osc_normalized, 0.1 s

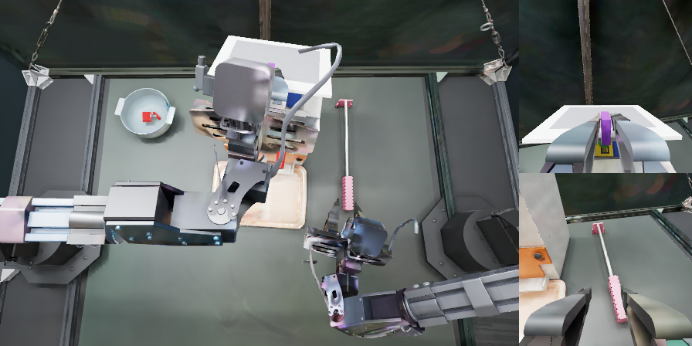R 64 -165 108, 86 -18 -47, -20 -98 0, 31. L 213 -5 340, 93 -20 -30, -20 -98 4, 10. Camera -5 0 703, 22 2 -98, 1 -100 -1

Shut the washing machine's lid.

[0.000, 0.000, 0.000, 0.000, 0.000, 0.000, -0.16, -0.028, 0.005, -0.062, -0.003, -0.025, 0.009, 0.83]
